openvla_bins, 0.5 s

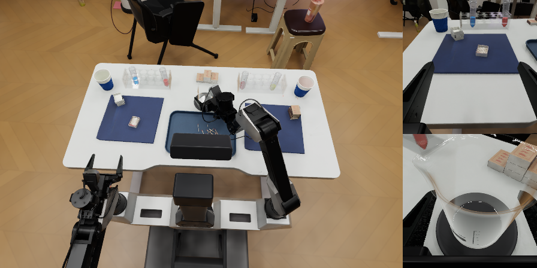R 17 -183 1064, -52 -61 60, 84 -47 26, 93. L -346 88 839, 4 -90 44, 100 5 1, 94. Camera 909, 1 -47 -88

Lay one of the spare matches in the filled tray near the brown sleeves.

148 157 100 125 129 127 254 128 128 128 128 128 128 255
